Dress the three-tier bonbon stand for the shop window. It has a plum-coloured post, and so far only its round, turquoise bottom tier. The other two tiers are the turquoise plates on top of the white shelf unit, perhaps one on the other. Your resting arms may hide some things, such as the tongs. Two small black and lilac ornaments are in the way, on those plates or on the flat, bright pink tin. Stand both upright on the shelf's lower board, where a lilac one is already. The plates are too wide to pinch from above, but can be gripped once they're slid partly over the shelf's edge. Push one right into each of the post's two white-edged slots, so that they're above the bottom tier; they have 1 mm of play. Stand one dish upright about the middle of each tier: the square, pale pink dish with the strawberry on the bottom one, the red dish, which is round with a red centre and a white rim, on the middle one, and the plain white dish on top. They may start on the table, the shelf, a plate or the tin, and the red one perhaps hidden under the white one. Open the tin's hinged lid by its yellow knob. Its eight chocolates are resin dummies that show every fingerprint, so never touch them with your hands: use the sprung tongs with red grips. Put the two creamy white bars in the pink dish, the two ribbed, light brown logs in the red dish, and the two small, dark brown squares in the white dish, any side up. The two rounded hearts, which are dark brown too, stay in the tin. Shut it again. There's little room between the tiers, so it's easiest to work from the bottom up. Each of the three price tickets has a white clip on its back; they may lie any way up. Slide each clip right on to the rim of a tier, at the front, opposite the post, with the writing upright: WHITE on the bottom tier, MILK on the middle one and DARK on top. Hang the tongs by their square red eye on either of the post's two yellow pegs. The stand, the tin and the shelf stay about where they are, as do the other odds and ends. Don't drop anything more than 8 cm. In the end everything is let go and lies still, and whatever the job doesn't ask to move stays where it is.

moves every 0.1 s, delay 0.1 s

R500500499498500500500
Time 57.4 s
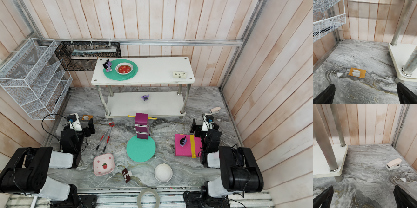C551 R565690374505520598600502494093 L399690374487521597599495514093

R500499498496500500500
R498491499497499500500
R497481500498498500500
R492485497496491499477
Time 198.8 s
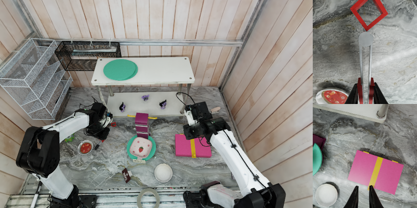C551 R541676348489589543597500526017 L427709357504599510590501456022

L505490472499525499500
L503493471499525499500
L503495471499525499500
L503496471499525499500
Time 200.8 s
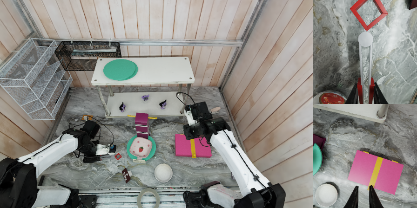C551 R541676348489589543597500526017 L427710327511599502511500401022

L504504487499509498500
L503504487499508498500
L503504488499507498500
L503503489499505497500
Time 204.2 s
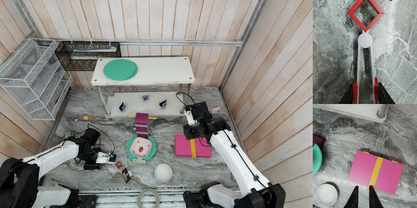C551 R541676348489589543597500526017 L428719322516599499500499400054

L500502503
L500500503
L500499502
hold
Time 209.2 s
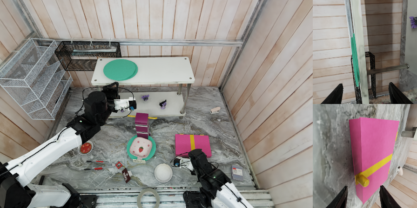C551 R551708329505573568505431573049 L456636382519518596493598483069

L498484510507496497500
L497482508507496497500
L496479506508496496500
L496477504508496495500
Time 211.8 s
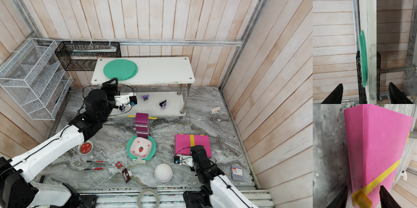C551 R553715335505574567502433574049 L455632384516512598497599489069

R499479499
R499473502500500502500
R498469504
R499472503
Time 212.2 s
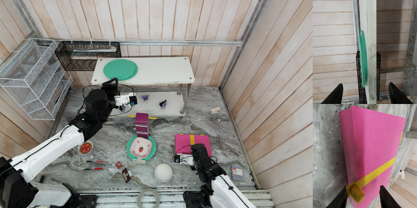C551 R553710335505574567502433574049 L455632384516512598496599489069

R498466506499499501500
R498460510499498502500
R497455518498498502500
R497454523498498503500
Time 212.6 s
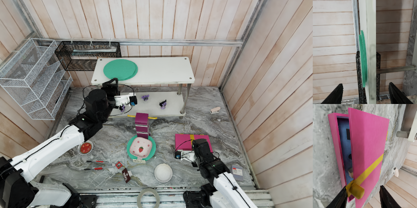C551 R553700338505576565502435576049 L455632384516512598496599489069

R497457529498498502500
R498460531498498502500
R498464534498498502500
R499467537498498503500
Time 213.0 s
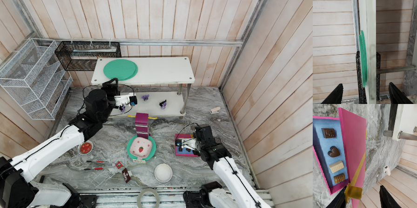C551 R553689348506579561502438579049 L455632384516512598496599489069

R499472539498498503500
R499473540498498503500
R498481527499498502500
R499485528499498502500
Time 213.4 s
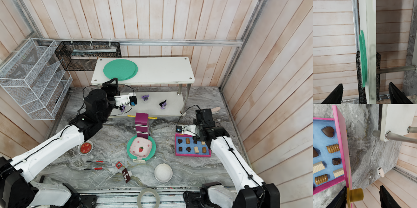C551 R553683361505581559503441581049 L455632384516512598496599489069

R500488530499498503500
R500489528499499503500
R500491528
R499492524500499502500
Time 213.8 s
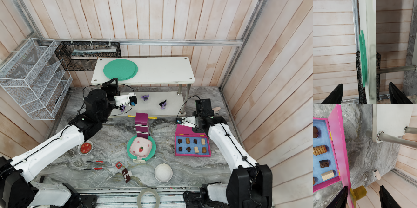C551 R554683368505583556503444582049 L455632384516512598496599489069

R500492526
R500492524500499502500
R500493520
R500494517
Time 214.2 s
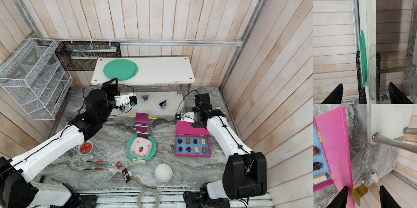C551 R554683375505584555503445584049 L455632384516512598496599489069

R500495514501500503500
R500495514
R500494515501500503500
R500493515
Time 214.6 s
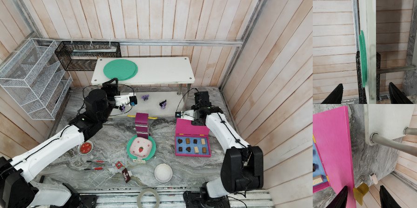C551 R554684377505584553503446584049 L455632384516512598496599489069

R500493513
R500493510
R499492507
R499491507
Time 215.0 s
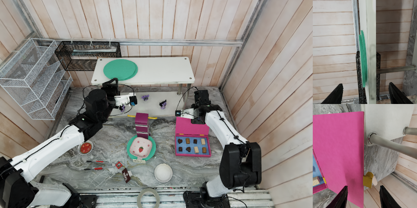C551 R555685379505585553503447585049 L455632384516512598496599489069

R499491507
R499491507
R500493505
R500497502
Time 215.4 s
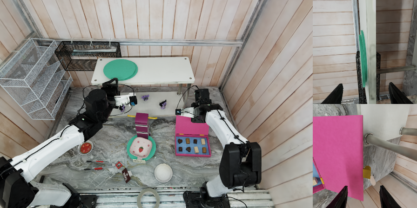C551 R554683381504584555504445583049 L455632384516512598496599489069

hold
hold
hold
hold
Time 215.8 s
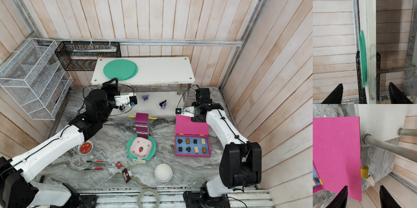C551 R554683381503584555504445583049 L455632384516512598496599489069

hold
R500493489497501500500
R500486479495501500500
R495479469494501502510
R490474462494502505510
R479476459494503510506
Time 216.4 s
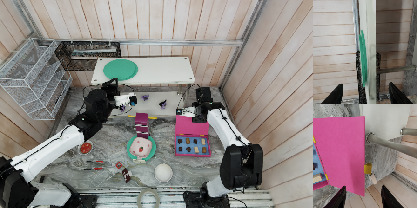C551 R554679376503586551505449586059 L455632384516512598496599489069

R468482459493503513500
R464490460491503515500
R462494462491503515500
R462493465493504514500
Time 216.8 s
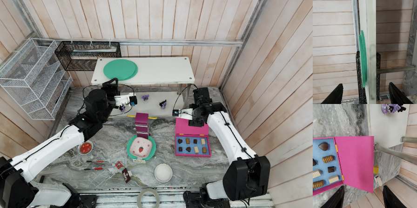C551 R544675366492589546510455589059 L455632384516512598496599489069

R463492468495504513500
R462494469495503513500
R462497469494504513500
R462501470494503512500
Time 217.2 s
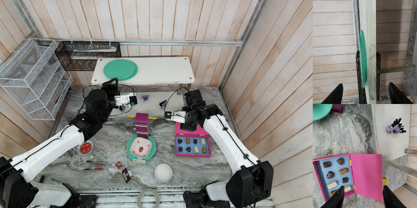C551 R531672359482588544515459590059 L455632384516512598496599489069

R462504469493503511500
R462506470493503511500
R462506472493504511500
R462506474494504511500
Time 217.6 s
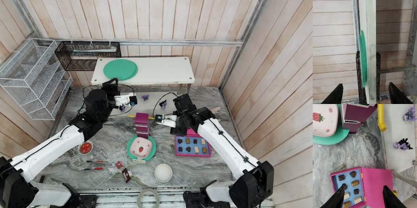C551 R518673352473588538517465592059 L455632384516512598496599489069

R460505477495504511500
R462505480496504510500
R461506481496503510500
R460509481496503510500
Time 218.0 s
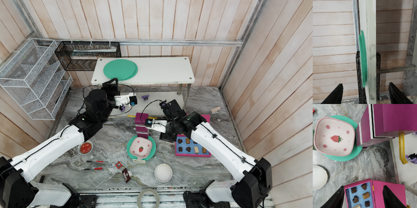C551 R505673345465587535519470593059 L455632384516512598496599489069

R460511481495502510500
R459512482495502510500
R458511484495501511500
R457511485496501511500
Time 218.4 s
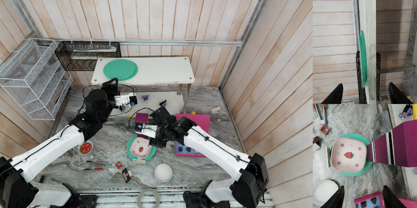C551 R492675339457585531519475595059 L455632384516512598496599489069

R456511487495500511500
R455511488495500512500
R454511489494500512500
R466507492496501510500
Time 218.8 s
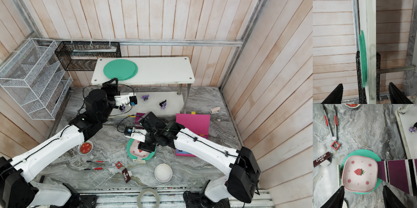C551 R479679336449582526519481596059 L455632384516512598496599489069

R465507490496500509500
R462506489496500510500
R455509487496498511500
R465505490497499509500
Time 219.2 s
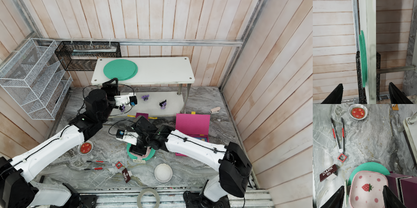C551 R468683332443580521518486597059 L455632384516512598496599489069

R464503492498499510500
R461501492498499511500
R453504490498497513500
R462502492498498511500
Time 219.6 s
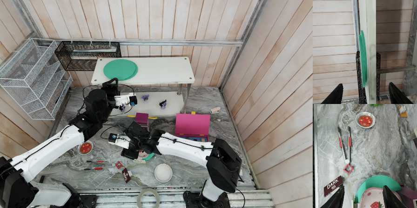C551 R458687329438577518515490598059 L455632384516512598496599489069

R462501493499497512500
R459500494499496513500
R452503492499495515500
R462502492499496512500
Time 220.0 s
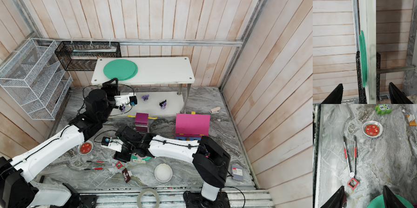C551 R448692328432572513512493599059 L455632384516512598496599489069

R463504492499495513500
R461504493500495515500
R456509492499494516500
R460518490498493513500
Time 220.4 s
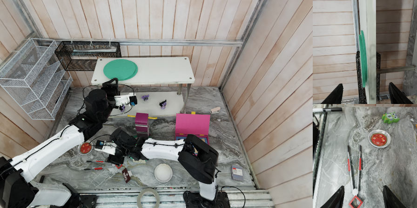C551 R438698326426566509507495600059 L455632384516512598496599489069

R465518491498494512500
R471513493498495511500
R476507494498496510500
R481504494499497508500
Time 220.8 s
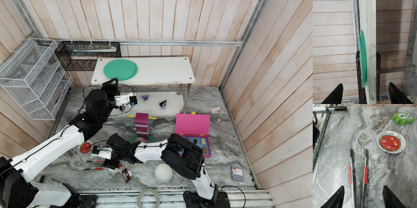C551 R431708324422563503502498600059 L455632384516512598496599489069

R485503494499498506500
R488504494499499504500
R490505495498499503500
R492505495
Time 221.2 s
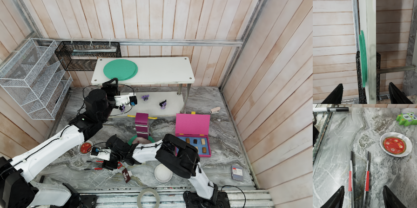C551 R429711324421561501500499600059 L455632384516512598496599489069

R493505495498499502500
R494505496
R494506496498500501500
R494503496
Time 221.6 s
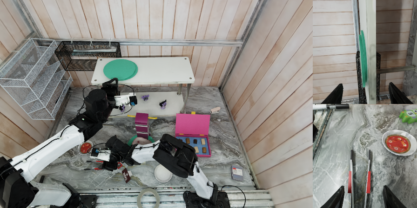C551 R429713323421562500499500600059 L455632384516512598496599489069

R494501496
R495499496
R495498496
R495499496
R495499496
